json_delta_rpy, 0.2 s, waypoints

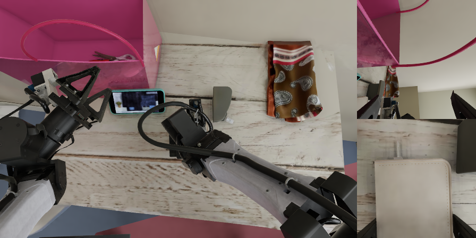R 309 -18 20, 42 1 -91, 8 -100 3, 91. L 360 194 233, 82 -57 5, -7 -2 100, 91. Camera 103 16 701, 37 2 -93, 5 -100 0

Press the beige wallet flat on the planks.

{"right": {"position": {"x": -2.1, "y": 3.8, "z": 41.3}, "rotation": {"roll": 1.0, "pitch": -0.7, "yaw": -0.1}, "grip": 1.00}, "left": {"position": {"x": -0.1, "y": -0.3, "z": -0.2}, "grip": 1.00}}
